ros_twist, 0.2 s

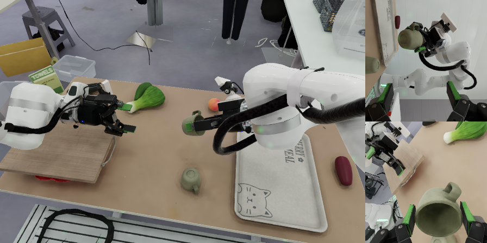R 479 -35 179, 18 82 -55, 72 -49 -49, 67. L 446 146 208, -3 -100 0, 5 0 100, 81. Camera -1 -71 744, 65 10 -75, 16 -99 0

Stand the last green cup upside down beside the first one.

right_twist: {linear: {x: -0.060, y: 0.002, z: 0.065}, angular: {x: 1.01, y: -0.54, z: 0.50}}
right_gripper: {position: 0.027}
left_twist: {linear: {x: 0.002, y: -0.170, z: 0.005}, angular: {x: 0.00, y: 0.00, z: 0.00}}
left_gripper: {position: 0.081}
